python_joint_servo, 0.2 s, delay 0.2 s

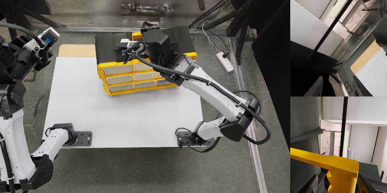R joints 51 84 87 -27 35 -76, 343 -36 366, 92 23 -32, 31 8 95, 60. L joints 4 53 88 -56 12 54, 252 294 433, 93 -14 -34, -35 -60 -72, 44. Camera -127 1 934, 35 -5 -93, -1 -100 5
right.servo_j([0.889, 1.466, 1.523, -0.465, 0.612, -1.327])
right.gripper.move(0.060)
left.servo_j([0.071, 0.927, 1.542, -0.977, 0.211, 0.943])
left.gripper.move(0.044)

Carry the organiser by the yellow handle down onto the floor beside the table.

right.servo_j([0.890, 1.469, 1.525, -0.452, 0.604, -1.327])
left.servo_j([0.109, 0.918, 1.589, -0.958, 0.201, 0.934])
left.gripper.move(0.045)
